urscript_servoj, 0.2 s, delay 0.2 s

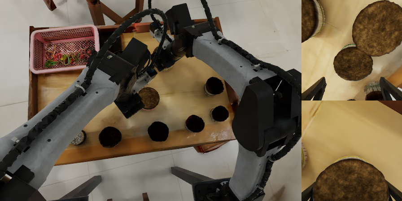R joints 15 130 100 -42 -5 -16, 486 -120 32, 29 17 -94, 54 -84 2, 91. L joints -36 115 91 -61 0 22, 323 34 76, 6 -5 -100, -84 -54 -3, 88. Camera 159 21 636, 26 -12 -96, -10 -99 10
servoj([0.2693, 2.2625, 1.7444, -0.7279, -0.0823, -0.2846]) # right
rq_move(6) # right
servoj([-0.6295, 2.0116, 1.5877, -1.0676, 0.0051, 0.3779]) # left
rq_move(15) # left

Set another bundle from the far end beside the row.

servoj([0.2704, 2.2588, 1.7435, -0.7368, -0.0759, -0.2822]) # right
rq_move(93) # right
servoj([-0.4924, 1.7309, 1.3776, -1.0622, 0.0187, 0.3575]) # left
rq_move(12) # left
